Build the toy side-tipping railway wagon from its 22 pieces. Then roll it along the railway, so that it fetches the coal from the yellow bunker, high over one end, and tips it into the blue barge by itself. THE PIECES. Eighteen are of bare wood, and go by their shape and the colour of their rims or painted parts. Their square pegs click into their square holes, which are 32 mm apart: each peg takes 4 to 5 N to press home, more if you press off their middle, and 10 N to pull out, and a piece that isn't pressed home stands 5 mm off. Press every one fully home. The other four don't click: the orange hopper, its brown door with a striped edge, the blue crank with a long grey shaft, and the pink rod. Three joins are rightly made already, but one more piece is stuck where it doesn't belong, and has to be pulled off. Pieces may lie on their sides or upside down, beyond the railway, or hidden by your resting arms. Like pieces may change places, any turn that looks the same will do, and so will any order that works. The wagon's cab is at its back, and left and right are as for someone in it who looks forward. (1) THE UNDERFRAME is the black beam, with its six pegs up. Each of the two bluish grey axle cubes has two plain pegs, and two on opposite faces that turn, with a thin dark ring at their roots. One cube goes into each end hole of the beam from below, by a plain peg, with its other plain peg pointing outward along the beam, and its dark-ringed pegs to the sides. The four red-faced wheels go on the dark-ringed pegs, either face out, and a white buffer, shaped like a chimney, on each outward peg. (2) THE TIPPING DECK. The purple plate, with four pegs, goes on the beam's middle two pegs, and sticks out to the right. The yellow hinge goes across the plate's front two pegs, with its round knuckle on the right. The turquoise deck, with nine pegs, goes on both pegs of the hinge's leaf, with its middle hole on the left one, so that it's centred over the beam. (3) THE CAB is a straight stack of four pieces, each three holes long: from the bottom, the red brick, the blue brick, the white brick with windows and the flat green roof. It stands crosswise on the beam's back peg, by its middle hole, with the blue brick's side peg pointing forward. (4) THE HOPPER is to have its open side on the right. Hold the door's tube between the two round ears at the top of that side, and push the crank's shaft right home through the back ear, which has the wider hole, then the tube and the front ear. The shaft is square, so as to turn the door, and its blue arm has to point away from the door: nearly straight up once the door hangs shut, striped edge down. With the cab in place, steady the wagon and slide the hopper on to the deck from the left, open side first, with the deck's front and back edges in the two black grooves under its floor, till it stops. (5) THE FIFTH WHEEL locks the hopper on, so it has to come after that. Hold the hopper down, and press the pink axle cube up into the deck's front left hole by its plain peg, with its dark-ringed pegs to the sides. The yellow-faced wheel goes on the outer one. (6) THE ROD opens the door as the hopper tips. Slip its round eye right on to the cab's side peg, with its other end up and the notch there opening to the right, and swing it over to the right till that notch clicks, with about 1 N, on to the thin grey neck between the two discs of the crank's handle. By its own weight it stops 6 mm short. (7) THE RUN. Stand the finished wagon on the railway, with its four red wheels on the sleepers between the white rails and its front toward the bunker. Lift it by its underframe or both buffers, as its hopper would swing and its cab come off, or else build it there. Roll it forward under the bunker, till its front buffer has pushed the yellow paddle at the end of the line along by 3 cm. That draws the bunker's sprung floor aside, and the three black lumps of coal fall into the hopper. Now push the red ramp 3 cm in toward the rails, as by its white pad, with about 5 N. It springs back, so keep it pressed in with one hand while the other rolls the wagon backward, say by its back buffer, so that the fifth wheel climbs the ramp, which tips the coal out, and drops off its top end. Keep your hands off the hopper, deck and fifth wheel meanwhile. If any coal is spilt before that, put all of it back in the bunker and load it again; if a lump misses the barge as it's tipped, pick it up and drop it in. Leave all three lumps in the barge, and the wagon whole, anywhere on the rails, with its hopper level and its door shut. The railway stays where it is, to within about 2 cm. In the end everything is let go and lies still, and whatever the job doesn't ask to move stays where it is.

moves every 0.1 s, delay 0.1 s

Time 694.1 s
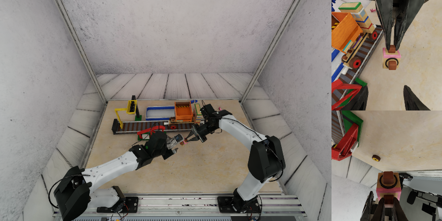C548 R526677350425565487547538421013 L511678346561559553545529416052

R490487502498502505490 L506491506510501498500
R492489503500501504490 L505494505507500498500
R492489502501500504490 L504496504506500498500
R492489502501500504490 L504497503505500498500
R492489502502500504490 L504497503504500497500
